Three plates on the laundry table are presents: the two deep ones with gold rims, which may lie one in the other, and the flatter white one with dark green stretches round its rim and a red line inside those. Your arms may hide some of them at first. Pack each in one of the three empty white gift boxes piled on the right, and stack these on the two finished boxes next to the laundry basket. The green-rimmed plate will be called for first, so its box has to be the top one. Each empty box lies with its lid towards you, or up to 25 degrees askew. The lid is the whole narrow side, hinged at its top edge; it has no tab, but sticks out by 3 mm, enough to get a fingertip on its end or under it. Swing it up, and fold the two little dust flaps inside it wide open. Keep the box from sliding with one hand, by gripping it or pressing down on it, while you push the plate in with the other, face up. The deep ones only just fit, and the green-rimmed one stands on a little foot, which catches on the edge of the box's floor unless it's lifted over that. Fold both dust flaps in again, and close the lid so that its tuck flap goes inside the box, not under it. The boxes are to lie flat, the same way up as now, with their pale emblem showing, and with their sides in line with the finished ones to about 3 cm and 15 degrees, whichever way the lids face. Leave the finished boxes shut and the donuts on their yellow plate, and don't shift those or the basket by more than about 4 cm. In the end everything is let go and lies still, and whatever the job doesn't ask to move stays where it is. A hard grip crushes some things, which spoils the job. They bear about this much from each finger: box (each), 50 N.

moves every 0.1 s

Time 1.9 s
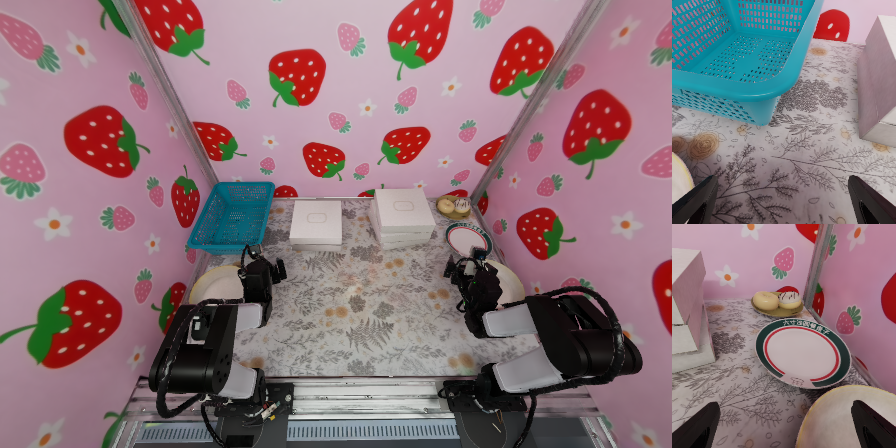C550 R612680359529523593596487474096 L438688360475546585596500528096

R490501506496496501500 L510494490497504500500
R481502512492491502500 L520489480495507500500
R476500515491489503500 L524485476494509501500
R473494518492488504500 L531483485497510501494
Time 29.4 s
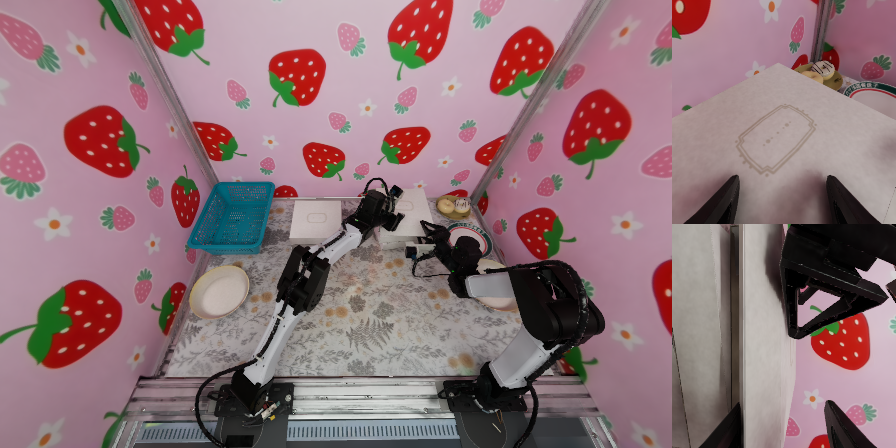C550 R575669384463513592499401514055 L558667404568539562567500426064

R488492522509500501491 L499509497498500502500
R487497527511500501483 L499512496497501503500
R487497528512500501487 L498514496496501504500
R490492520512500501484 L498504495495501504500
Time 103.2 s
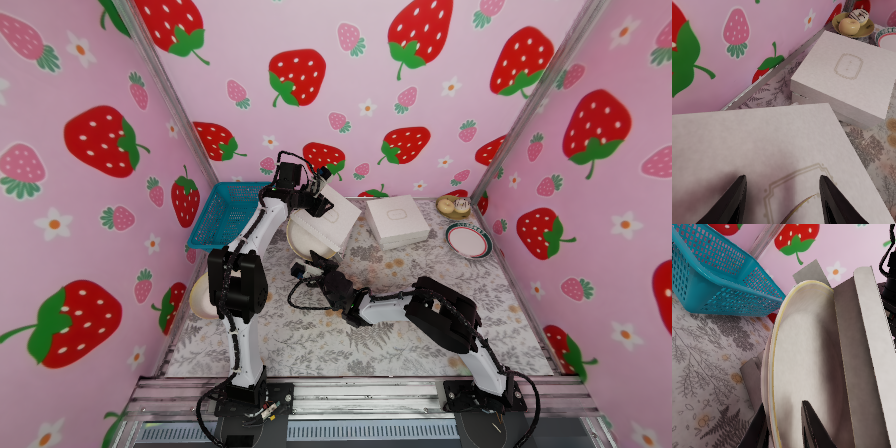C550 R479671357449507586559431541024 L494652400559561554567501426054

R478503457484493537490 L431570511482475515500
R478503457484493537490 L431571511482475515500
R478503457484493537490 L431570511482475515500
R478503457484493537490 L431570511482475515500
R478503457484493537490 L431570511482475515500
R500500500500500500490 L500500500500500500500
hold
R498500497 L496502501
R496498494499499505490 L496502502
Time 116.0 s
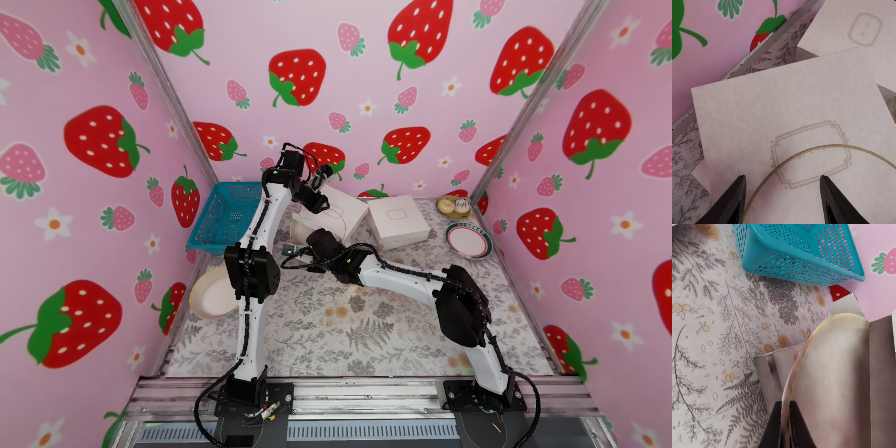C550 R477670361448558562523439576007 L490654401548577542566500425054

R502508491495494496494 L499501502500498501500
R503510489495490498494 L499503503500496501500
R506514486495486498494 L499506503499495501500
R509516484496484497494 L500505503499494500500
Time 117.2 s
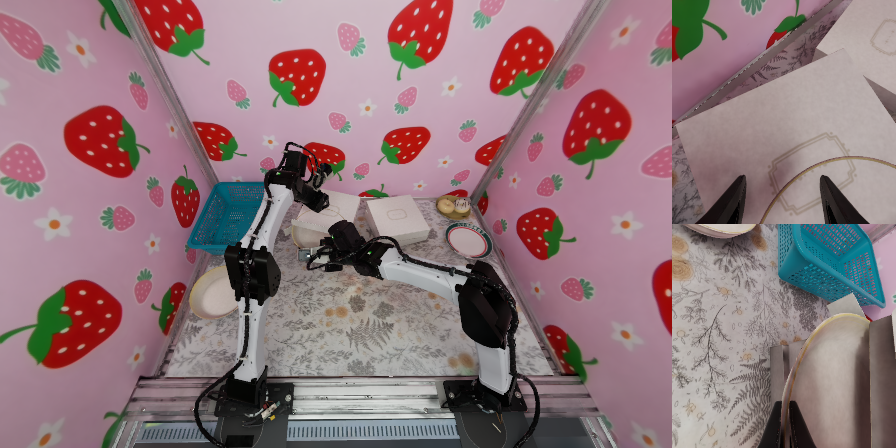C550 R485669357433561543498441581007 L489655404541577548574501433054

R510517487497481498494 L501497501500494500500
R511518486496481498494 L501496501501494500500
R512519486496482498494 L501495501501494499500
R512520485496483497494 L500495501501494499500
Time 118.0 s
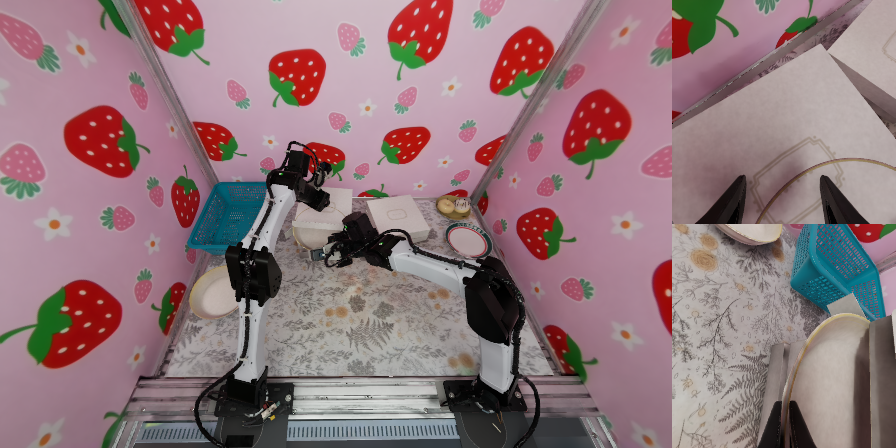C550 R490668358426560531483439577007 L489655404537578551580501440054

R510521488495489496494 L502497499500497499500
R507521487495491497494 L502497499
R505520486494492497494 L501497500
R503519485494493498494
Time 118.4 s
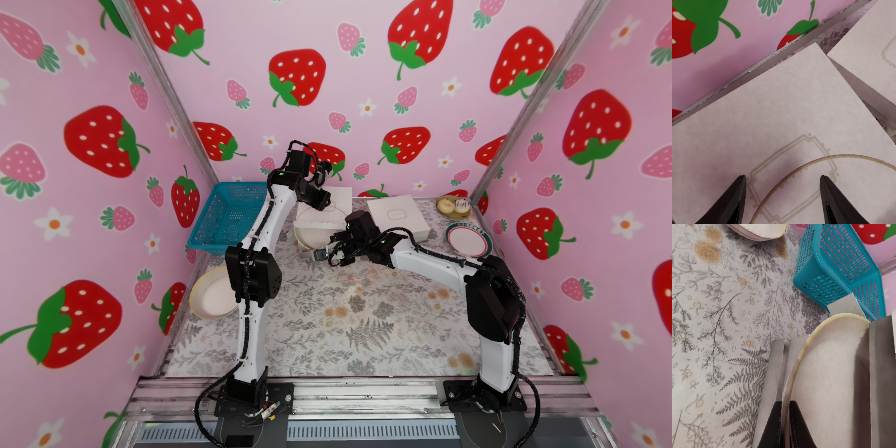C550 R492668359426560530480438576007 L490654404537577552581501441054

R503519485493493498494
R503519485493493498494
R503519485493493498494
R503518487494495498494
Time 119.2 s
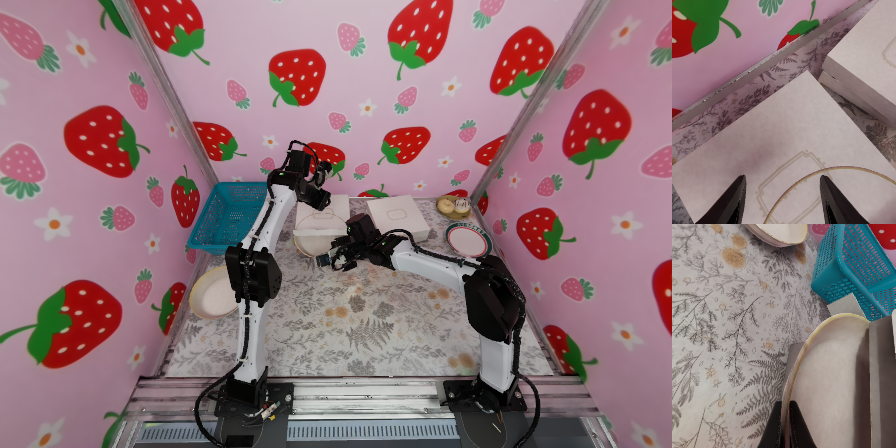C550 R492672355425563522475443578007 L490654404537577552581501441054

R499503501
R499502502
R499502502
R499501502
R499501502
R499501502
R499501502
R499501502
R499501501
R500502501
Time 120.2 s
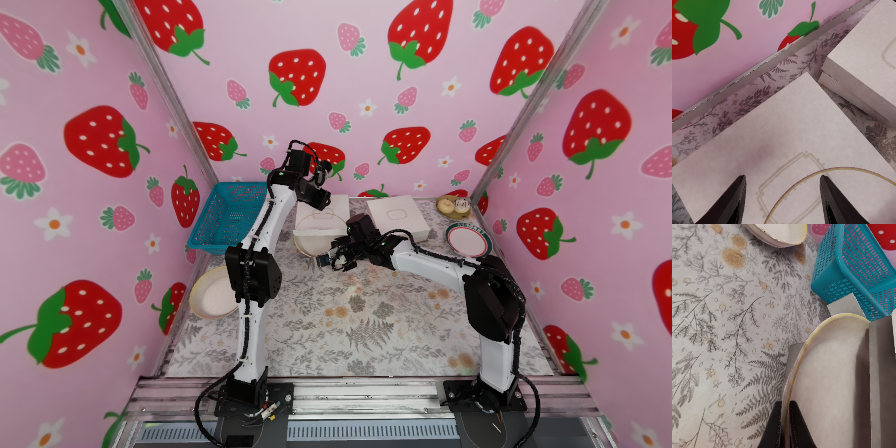C550 R492672355425562522475443578007 L490653404537577552581501441054

R500502501 L500502499
R500502501 L500502499
R500503500 L500502499
R500503500 L500502499
R500505501499500499494 L500506502501500500500
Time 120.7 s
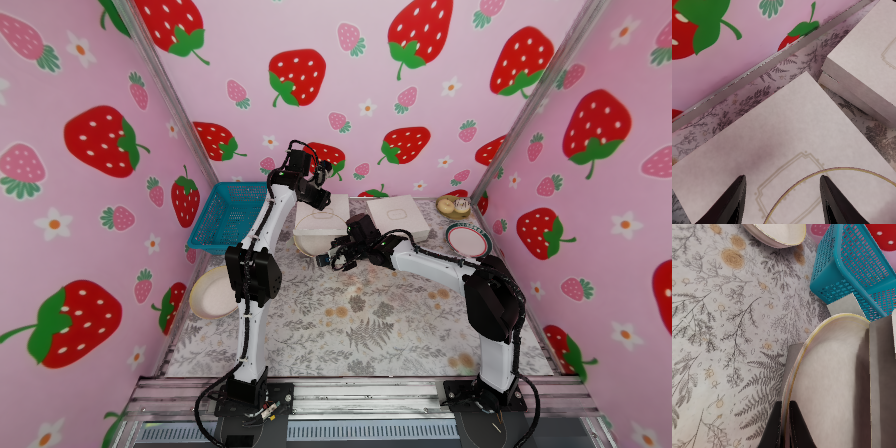C550 R492672355425562522475442578007 L490653404537577552581501441054

R500507501 L501510505503500499500
R500509502498500498494 L501515505
R500509502 L501513504503500499500
R501508503 L501508505504500499500
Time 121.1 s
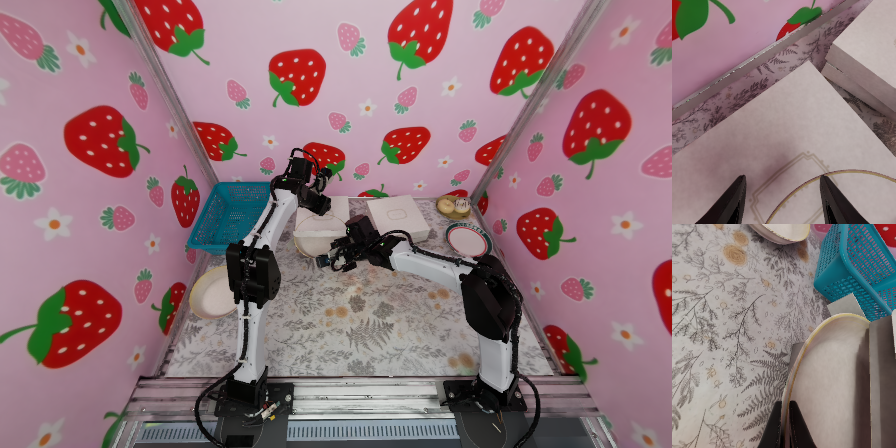C550 R492674355426563521475444578007 L490661404537578550581500441054

R500506503498500499494 L501506504505500499500
R500505503 L501507503504500499500
R500505503498500499494 L500509502504500499500
R499503503 L500509503503500499500
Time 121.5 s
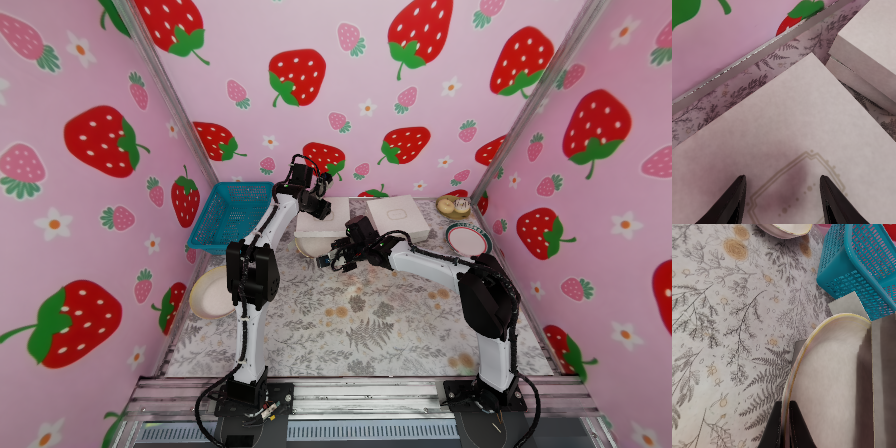C550 R493676356426564521475444579007 L490666404537578551581500441054

R499502502 L500508502503500499500
R499501502 L500504503503500499500
R499501502 L500504501
R499502501 L500504500
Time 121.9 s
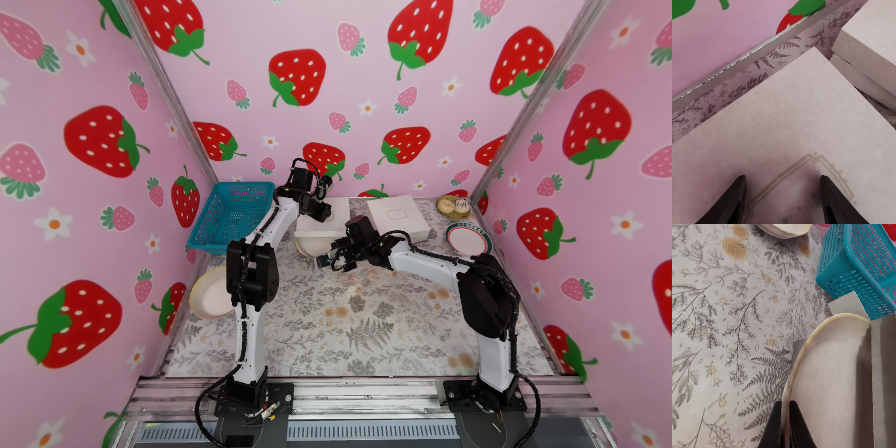C550 R493676356426564521475444579007 L490669405537577552581501441054

R499501501 L499507498500500500500
L499510498
L499512497
R500502498 L498512496
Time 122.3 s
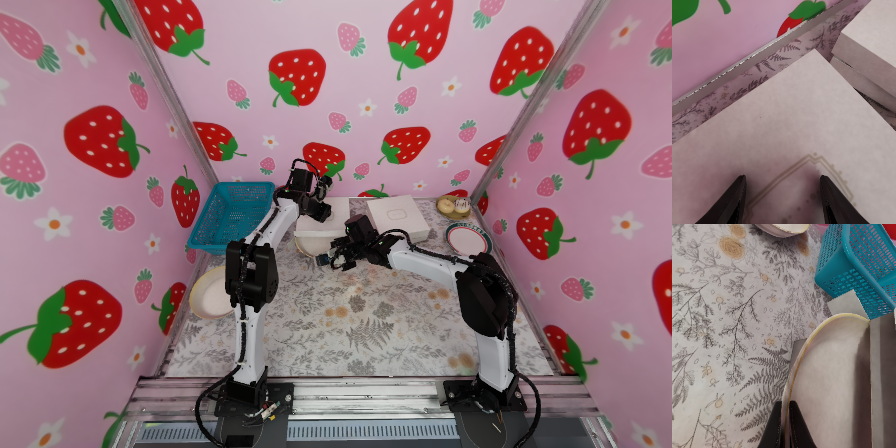C550 R492676357426564521475444579007 L490669405537576554581501441054

R500502497 L498512496
R500502497 L499512496
R500502497 L498512496497500501500
R500502498 L498512496497500501500
R500502498 L498512496497500501500
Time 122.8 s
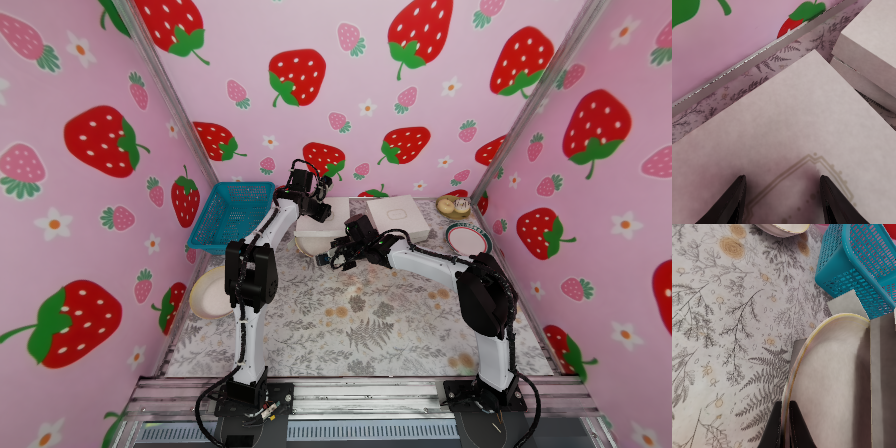C550 R492676357426564521475445579007 L490669405537575554581502441054

R500502498 L498512496497500501500
R500502498 L499512496497500501500
R500502498 L498512497496500501500
R500502498 L499511497496500501500
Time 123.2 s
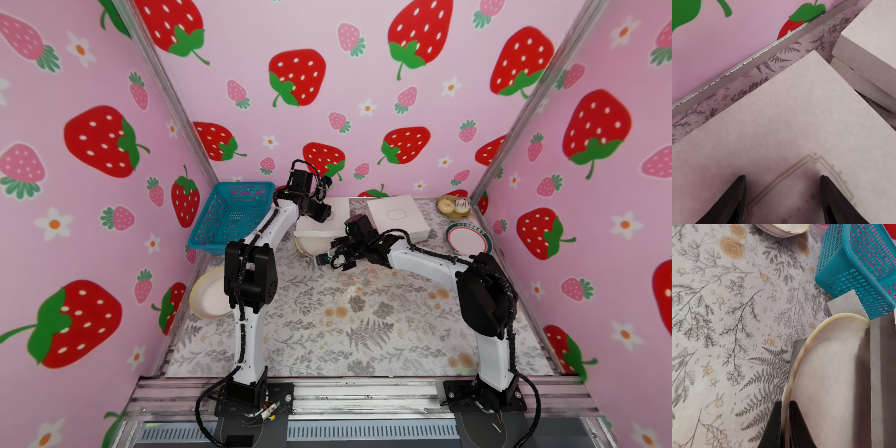C550 R492676357426564521475445579007 L490669405538575555581502441054

R500502498 L499511497496500501500
R500502498 L499511497496500501500
R500502498 L499511497496500501500
R500502498 L499511497496500501500
R501502499 L499510497496500501500
L499510497497500501500
R501502499 L499510497497500501500
R501502499 L499510497497500501500
R501502499 L499510497497500501500
L499509497
L499508498
L499508498
L499508498
L499508498
L499508498
L499508498
L499508498
L499508498
L499508498
R501502499499500499520 L499508498
R501502499499500499520 L499508498
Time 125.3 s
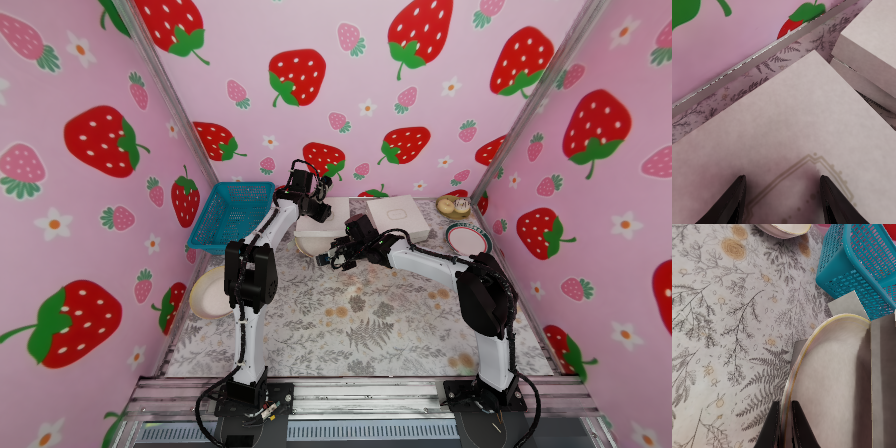C550 R492676357426564520474445579018 L490669405538575554581502441054

R503497494499500499516 L499508498
R504491491 L499508498
R505484488 L499508498
R506477485 L499508498
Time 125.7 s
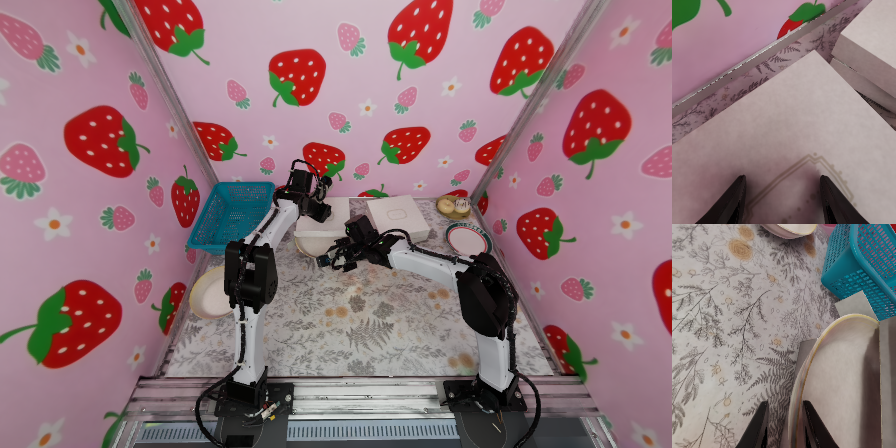C550 R493676355427565518473447580026 L490669405538575554581502441054

R505469484 L499508498
R505465485502503501500 L499508498
R505472485502503500495 L499508498
R505480483501504500495 L499508498
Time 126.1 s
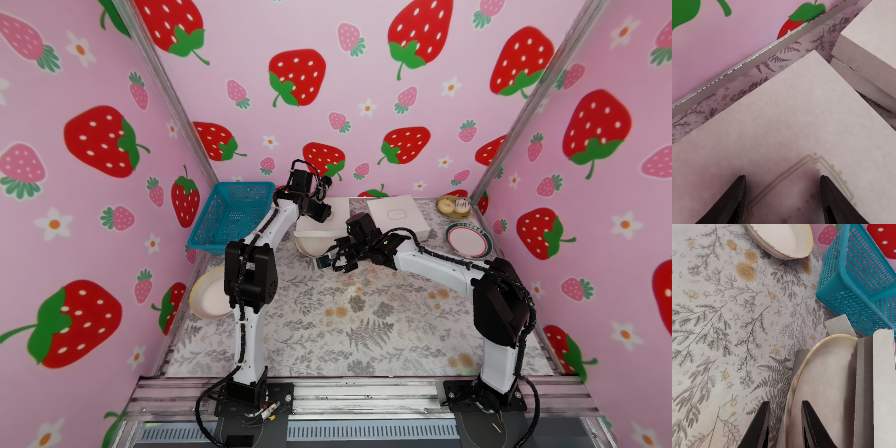C550 R492668350425564518472445579023 L490669405538575554581502441054

R506488483500504499491 L499508498
R506491484500505499494 L499508498
R506490488501505499500 L499508498
R506489494502505500500 L499508498
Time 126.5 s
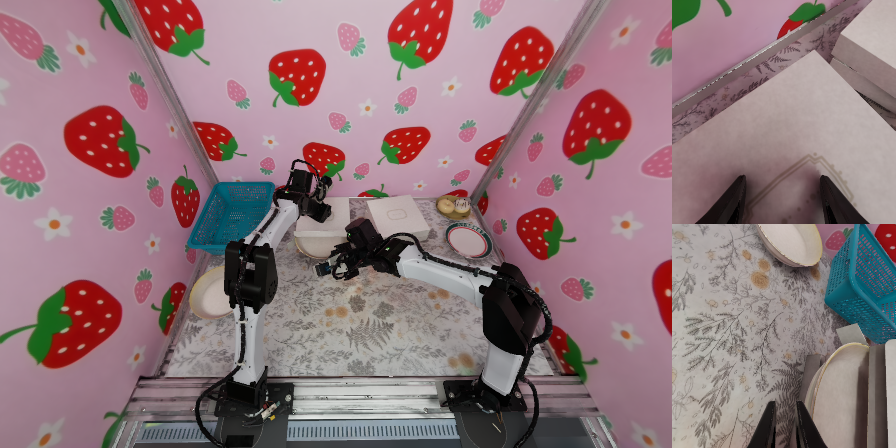C550 R493668344426565516471447579016 L490669405538575554581502441054

R505488497502505500494 L499508498
R505489497502505500494 L499508498
R504489495502505500500 L499508498
R504488493502505501500 L499508498
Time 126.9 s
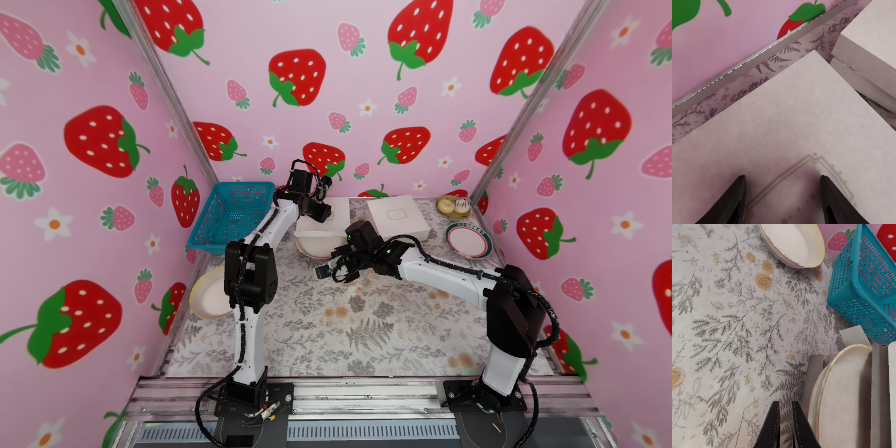C550 R493668342426565516471447580010 L490669405538575554581502441054

R504487494502505501500 L499508498
R504487498502505501500 L499508498
R503487502503505501500 L499508498
R503488504503505501500 L499508498
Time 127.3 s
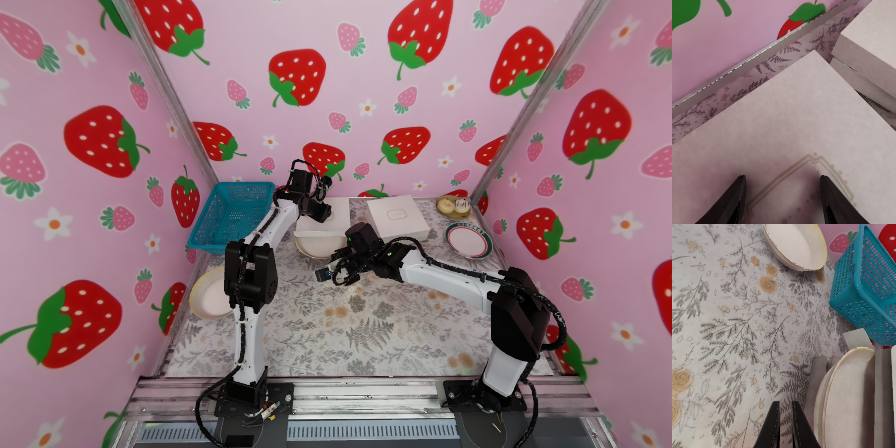C550 R493667340426566516471448580010 L490669405538575554581502441054

R503489504503505501500 L499508498
R503489503503504501500 L499508498
R503489503503504501500 L499508498
R502489503502504501500 L499508498
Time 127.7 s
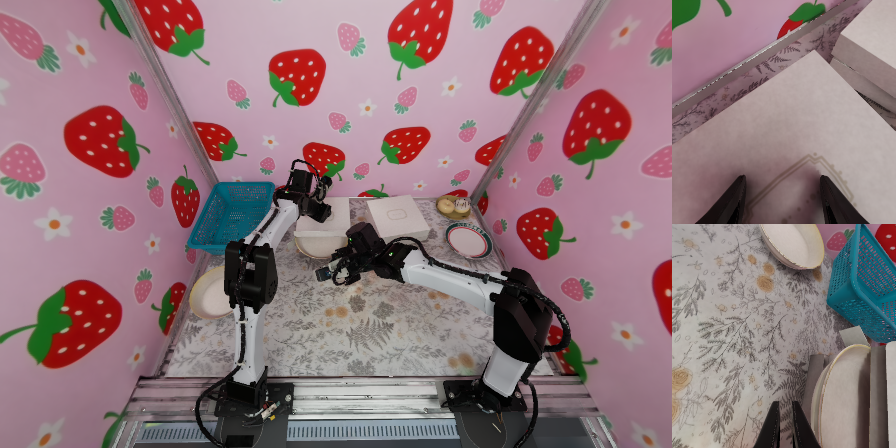C550 R494666340426565518472446580010 L490669405538575554581502441054

R502492502502503501500 L499508498
R501497502 L499508498
L499508498
L499508498
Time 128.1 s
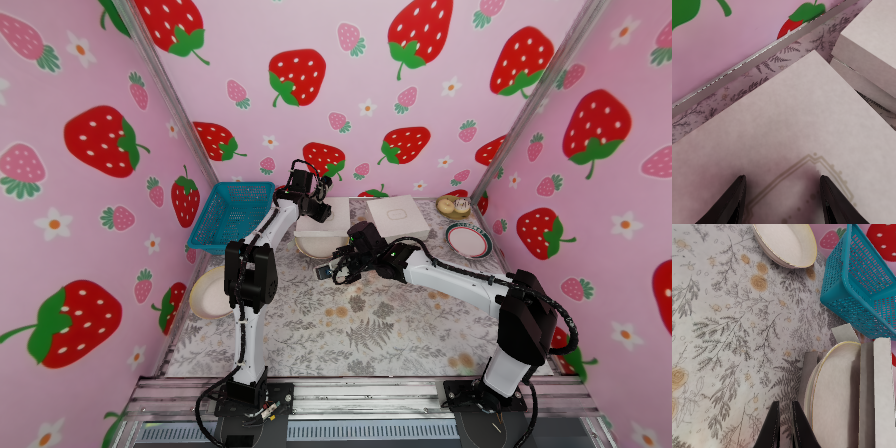C550 R494664341427565521474445580010 L490669405538575554581502441054

L499508498
L499508498
L499508498
L499508498
L499508498
L499508498
L499508498
L499508498
R498503501499505506500 L499508498
R497504502499511512500 L499508498
R496503502499516518500 L499508498
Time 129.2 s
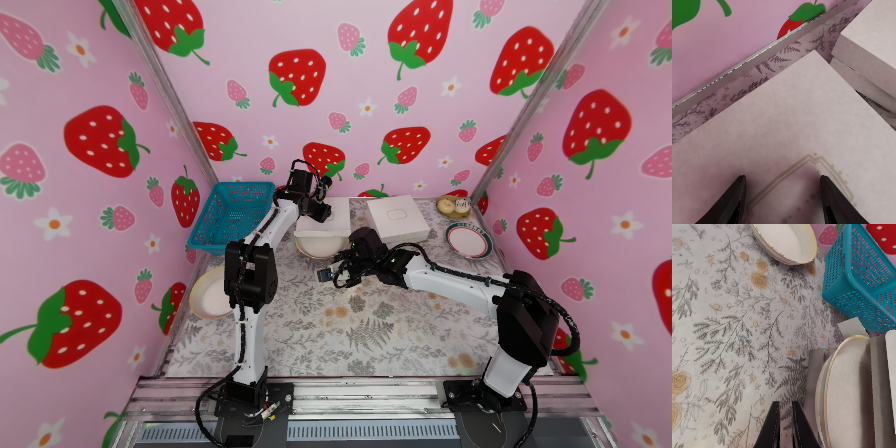C550 R495669339426563523480447582010 L490669405538575554581502441054

R493493506501519522500 L499508498
R490482510502521525500 L499508498
R490477514503522527500 L499508498
R491477514503522527500 L499508498
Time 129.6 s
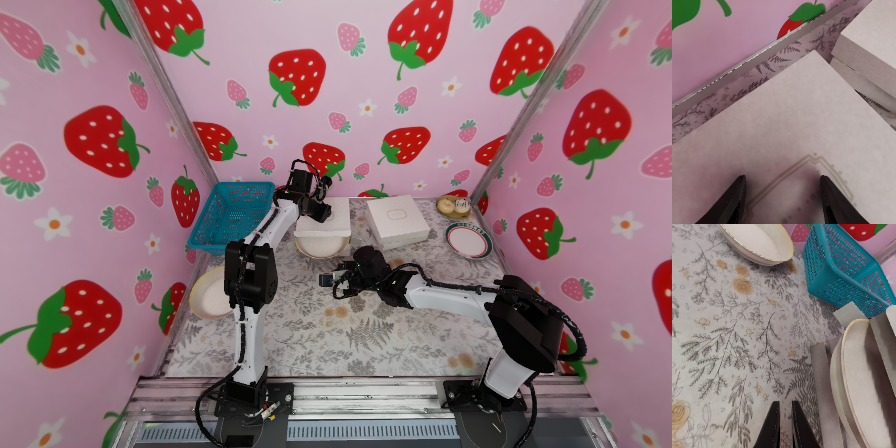C550 R494674338422551536504447585010 L490669405538575554581502441054

R492478514502522527500 L499508498
R493480513502523527500 L499508498
R494484514502523527500 L499508498
R495492513500523526500 L499508498
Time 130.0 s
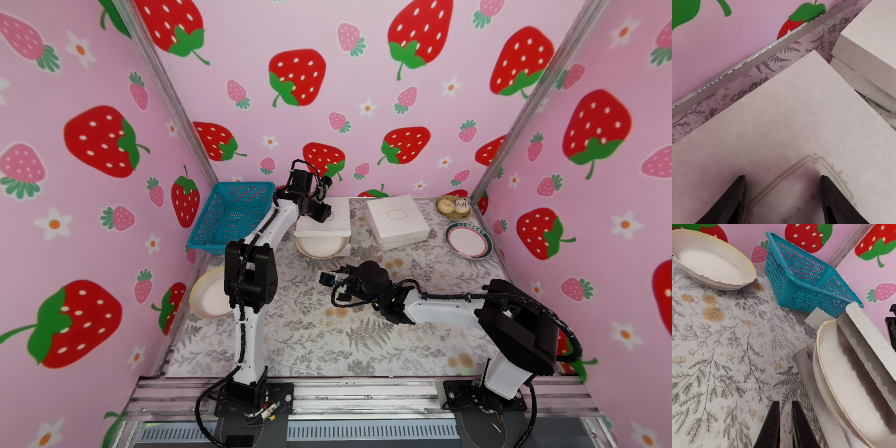C550 R492671339421533551531450581010 L490669405538575554581502441054

R497498514499524525500 L499508498
R499498513499524525500 L499508498
R500495513500524526500 L499508498
R502495512500524526500 L499508498
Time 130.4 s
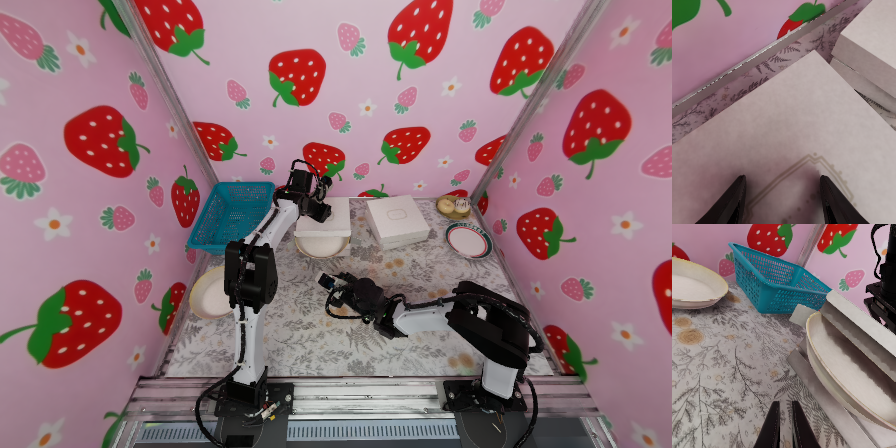C550 R490674340427520566555460573010 L490669405538575554581502441054

R503495512499525526500 L499508498
R504497511499525525495 L499508498
R504496511499524525495 L499508498
R503494512500524526500 L499508498
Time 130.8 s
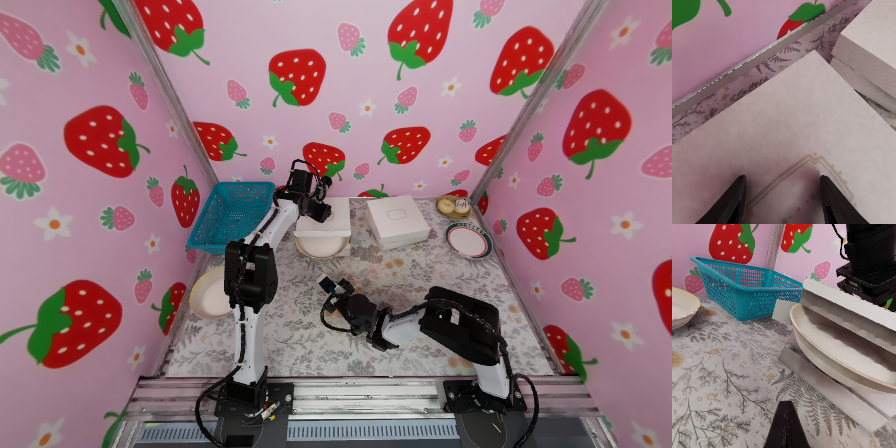C550 R490677340439509579575473561002 L490669405538575554581502441054

R503491512500525527500 L499508498
R504492511500525527496 L499508498
R505495510499525527500 L499508498
R505498514499518520500 L499508498
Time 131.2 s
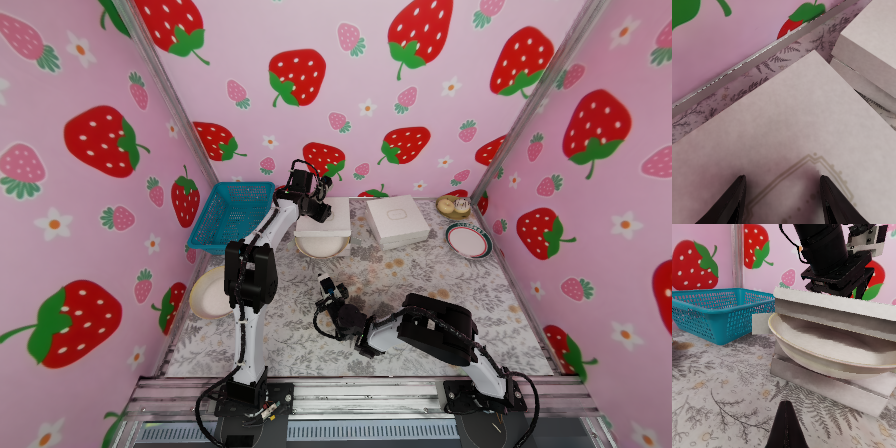C550 R488677341455498589589491544000 L490669405538575554581502441054

R504500519500511512500 L499508498
R504500521500507507500 L499508498
R503501522500505505500 L499508498
R503503520500504503500 L499508498
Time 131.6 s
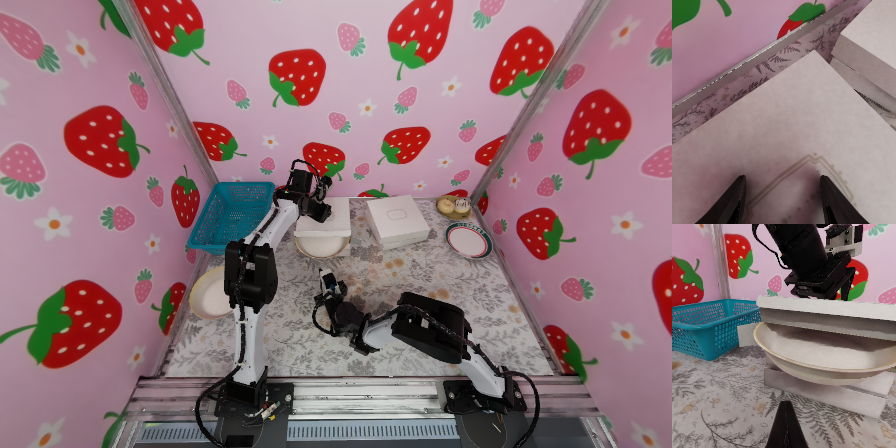C550 R489675346461495592592498539000 L490669405538575554581502441054

R501506514 L499508498
R499507512 L499508498
R499506512 L499508498
R499506514 L499508498
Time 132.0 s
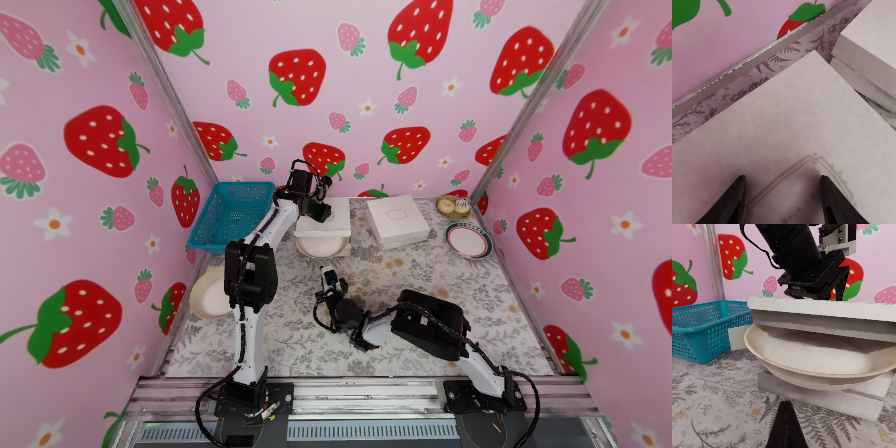C550 R490675348463494593593499537000 L490669405538575554581502441054

R499506516 L499508498
R498507513 L499508498
R497508509 L499508498
R496508506 L499508498
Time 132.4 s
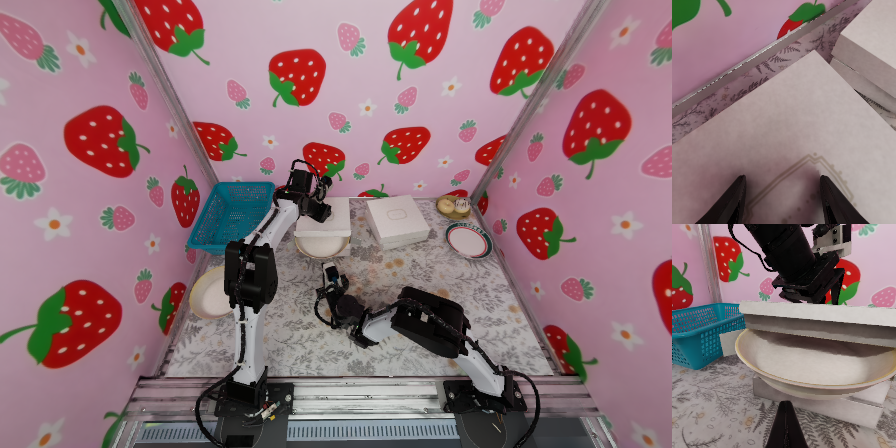C550 R490675350464493593593499536000 L490669405538575554581502441054

R496509505 L499508498
R496509506 L499508498
R498508505 L499508498
R499505504 L499508498
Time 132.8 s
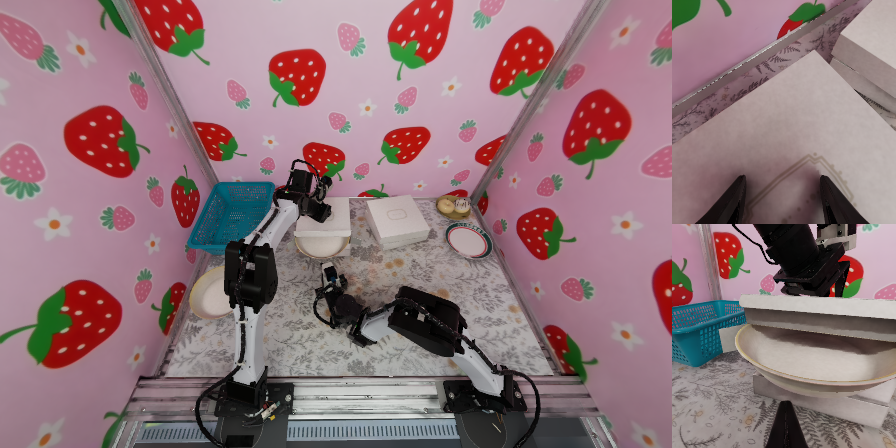C550 R489677351463494593593499537000 L490669405538575554581502441054

L499508498
L499508498
L499508498
L499508498
L499508498
L499508498
L499508498
L499508498
R501501511 L499508498
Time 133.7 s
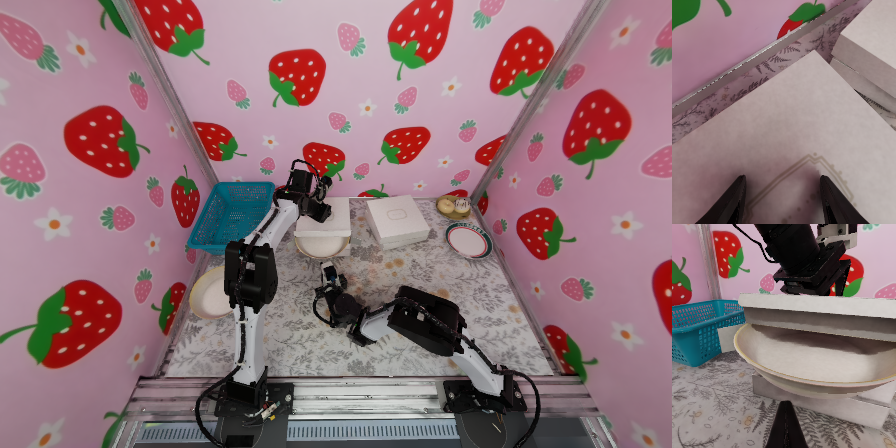C550 R489677352463494593593499537000 L490669405538575554581502441054

R501503521500498499500 L499508498
R502503529 L499508498
R502503530500499499500 L499508498
R499501526 L499508498
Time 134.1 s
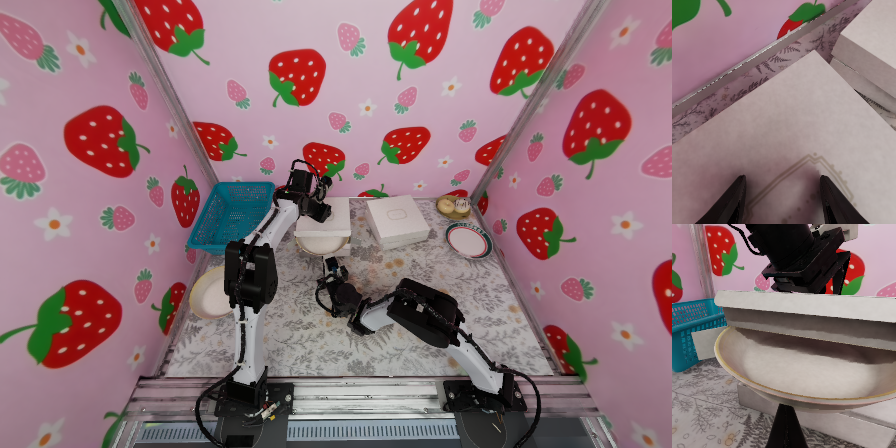C550 R490678361463495593593498537000 L490669405538575554581502441054

R498499524 L499508498
R499497523 L499508498
R500497523 L499508498
R501496522 L499508498
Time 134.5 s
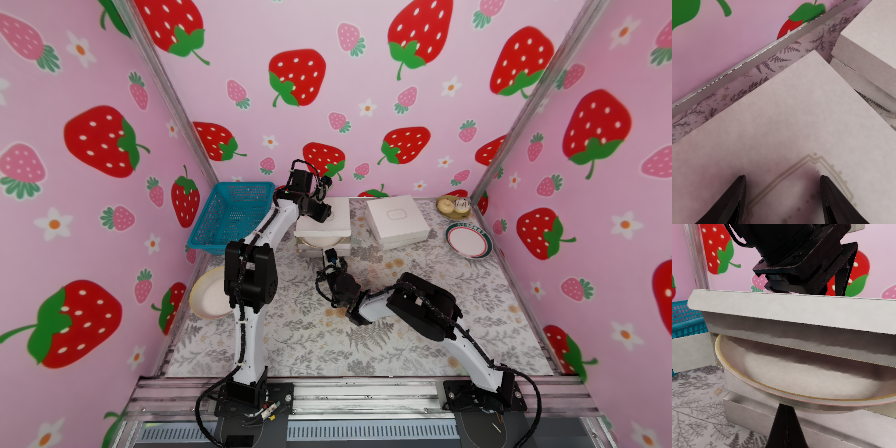C550 R490679368462495593593498538000 L490669405538575554581502441054

R500496520500501501500 L499508498
R500496519 L499508498
R500495517 L499508498
R501495513 L499508498
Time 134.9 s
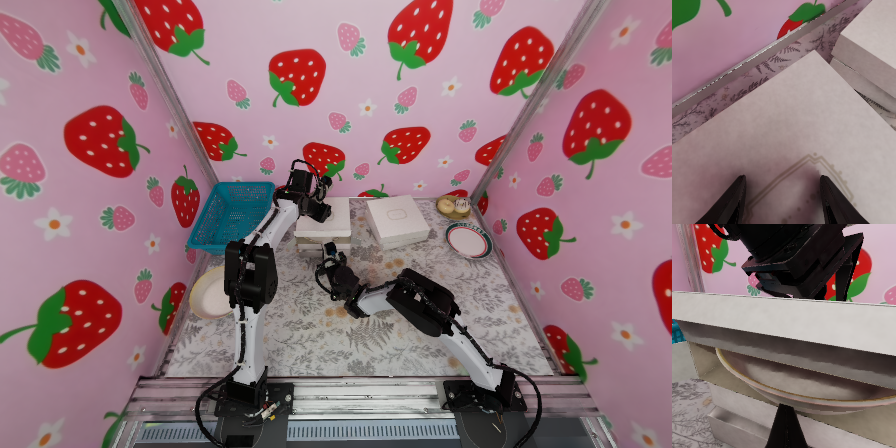C550 R489679373463496593593498537000 L490669405538575554581502441054

R502495511 L499508498
R502494510 L499508498
R502494511 L499508498
R503494512502501502500 L499508498
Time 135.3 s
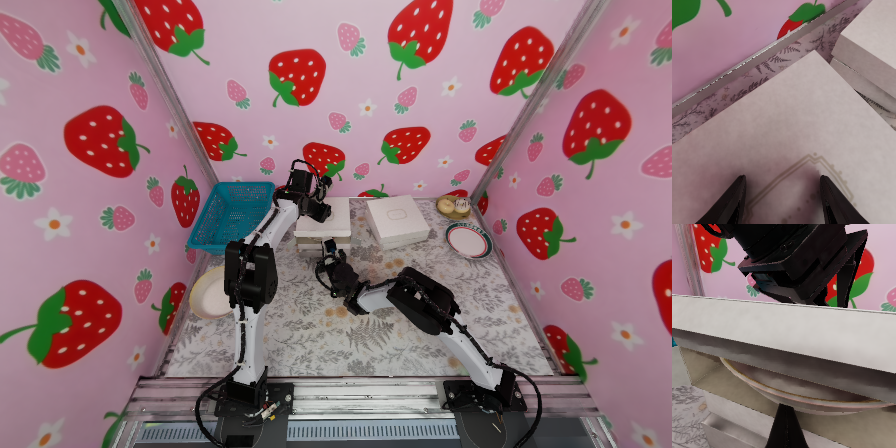C550 R489678375462496592593498538000 L490669405538575554581502441054

R504493514502502502500 L499508498
R505494512502502502500 L499508498
R506496510 L499508497
R506496508 L499508497
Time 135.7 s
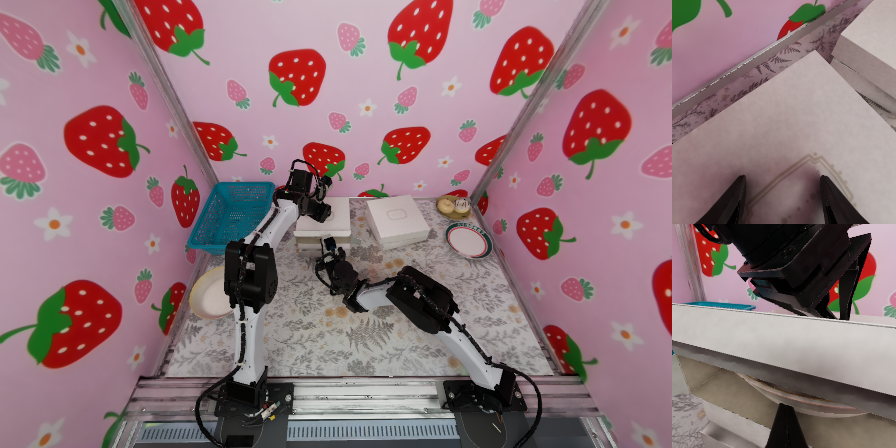C550 R488678377462495592592499538000 L490669405538575554581502441054

R506497507 L499508497
R507497507 L499508497
R507497507 L499508497
R507497506 L499508497
R506498505 L499508497
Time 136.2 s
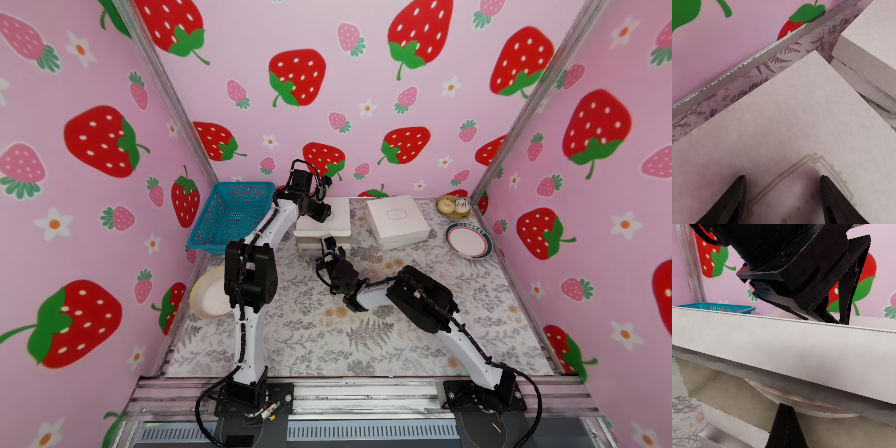C550 R488677377461494592592499539000 L490669406538575555581502441054

R506498504 L499508497
R505498504 L499508497
R504499503 L499508497
R503499502 L499508497
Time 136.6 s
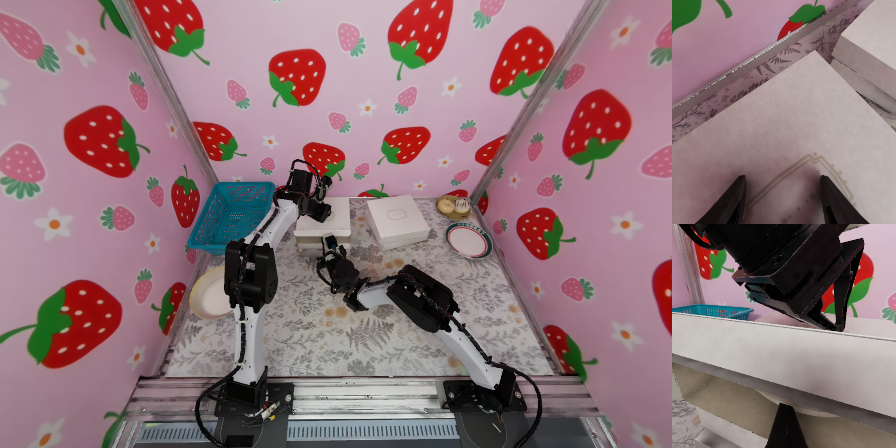C550 R489677378462494592592499538000 L490669406538575555581502441054

R502500501 L499508497
L499508497
L499508497497500501500
L499508497
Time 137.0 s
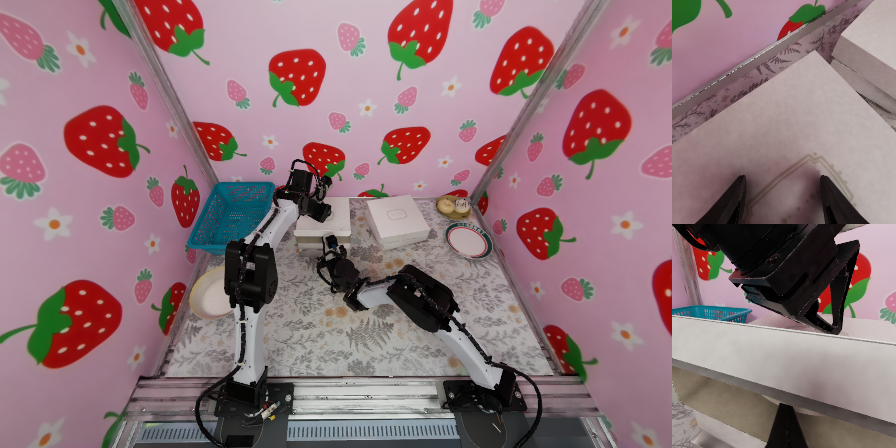C550 R489677379463493593593500537000 L490669406538575555581502441054

L499508496
L499508496
L499508497
R502500484498500499500 L498503494496500501500
R505500470497499499500 L498497492495500502500
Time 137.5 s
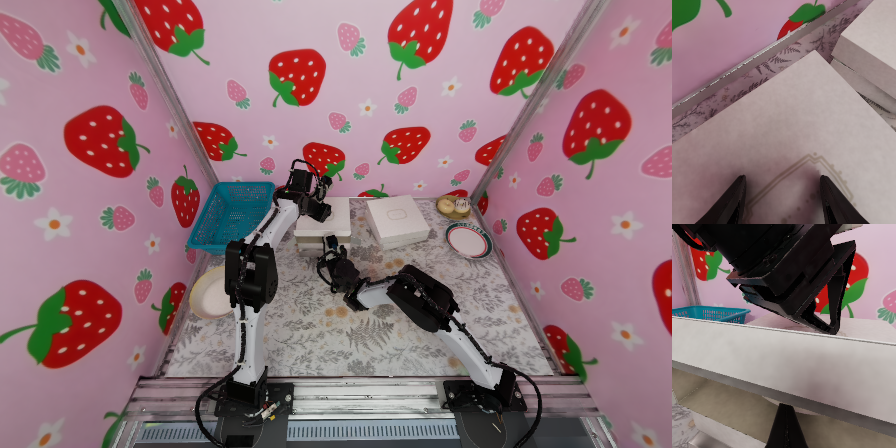C550 R490677378464493593593500536000 L490669406538575554581501441054

R507500456495499498500 L497492490494500502500
R502497460495498498500 L497491490495500502500
R506491461496495499500 L498483492
R512485461496492500500 L499475495500500500500
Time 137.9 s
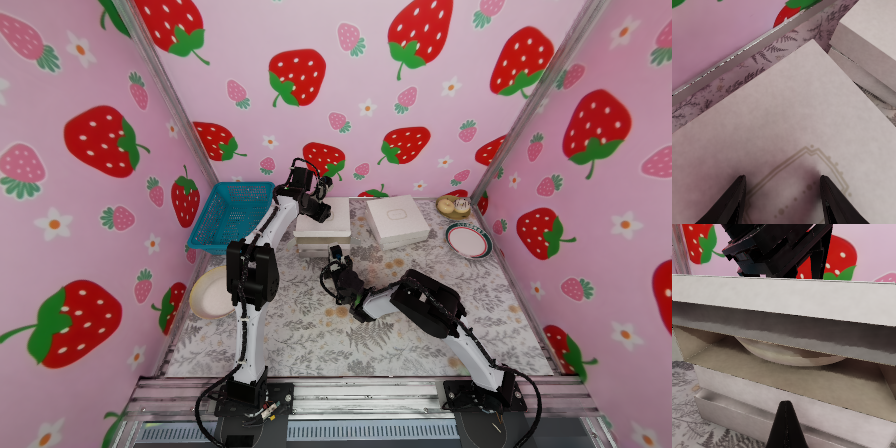C550 R496681369466501594594496534000 L490669403536580548580499440054

R521479458496491501500 L501467499
R509474468498491504500 L502468501504499498500
R511475473498490505500 L491461500507499497491
R517483476497489504500 L480453496510499496491
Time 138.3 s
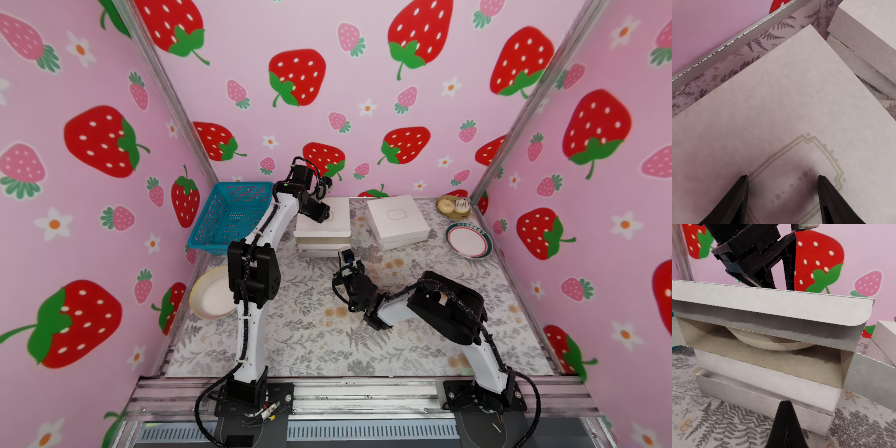C550 R505678362465506594594495535000 L488669401535583544580498440049

R528488474495489502500 L472446491511500496495
R517485481497490503500 L477446491511500496500
R516485485498490504500 L473441494514499496491
R518491486496488502500 L474436497519499495491
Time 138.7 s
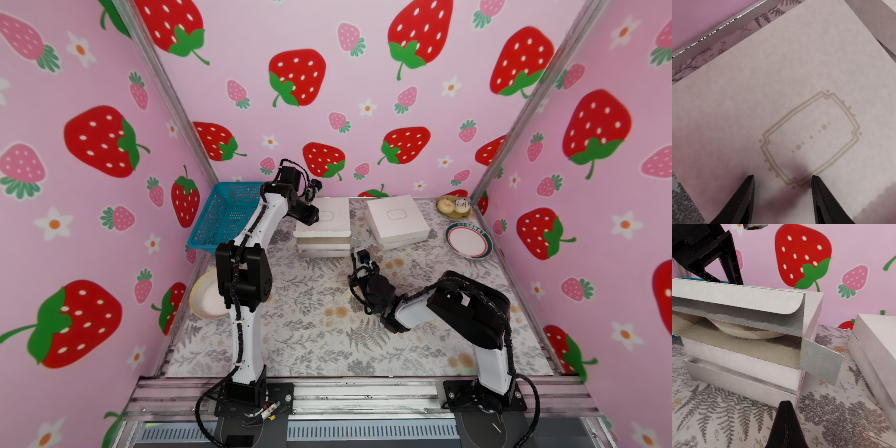C550 R516678360464510593593496537000 L479669396534585540581495442040

R528497486495488501500 L471429496522499494492
R517492488496489502500 L479429503523499495500
R501491486498489503500 L489430512524500495500
R494494496497488502500 L487435511527498494488
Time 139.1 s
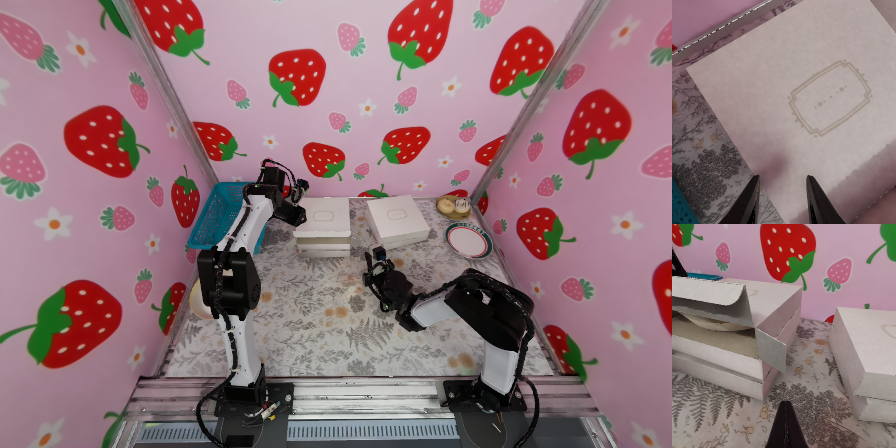C550 R526677362463513592593497537000 L470665392533584542583495445032

R498498506495489501500 L477438505528495493491
R504498517494490500500 L467434501531492492494
R498493511496491501500 L473427512532493494500
R487490499498489503500 L487427519531497495500
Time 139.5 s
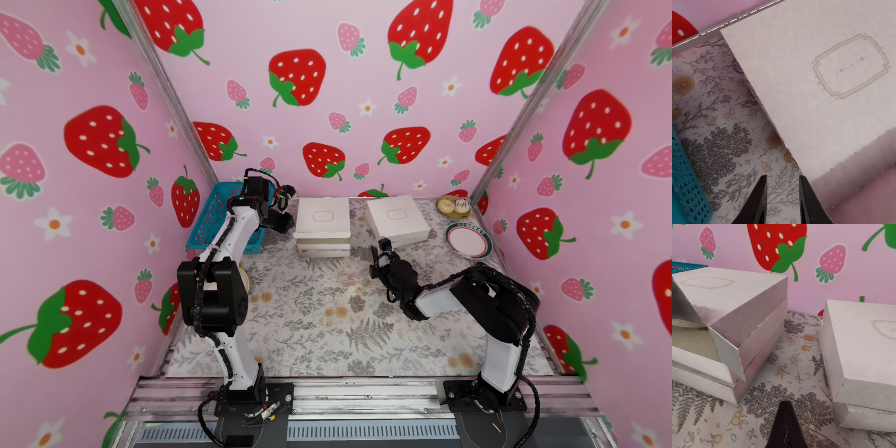C550 R533680369465518592593496537000 L461664386532581549587495451024

R481490489499489503500 L501433523528500496500
R479488500500490503500 L493444511528497495491
R481485515501492504500 L479449502530493494491
R480484525502492504500 L470447496532491494492
